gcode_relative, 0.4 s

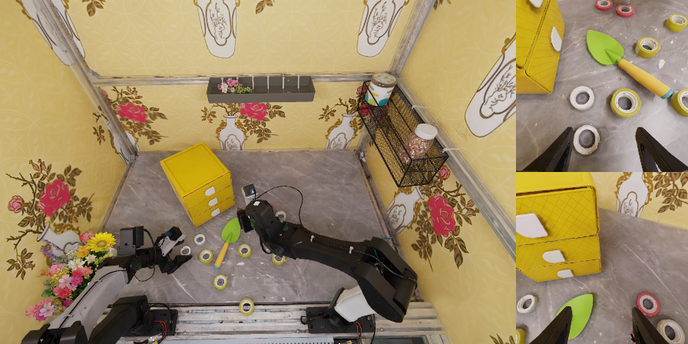R 317 -21 168, 79 39 -48, 43 -90 -3, 58. L 209 203 72, 43 -66 -61, -83 -55 1, 64. Camera -131 -62 885, 65 0 -76, -1 -100 -2

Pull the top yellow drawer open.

T1 G91 G1 X-3.3 Y48.5 Z21.6 A0.1 B-1.5 C4.0 S56.5
T2 G91 G1 X-4.9 Y-5.9 Z-1.9 A-1.2 B-0.5 C-3.4 S63.8
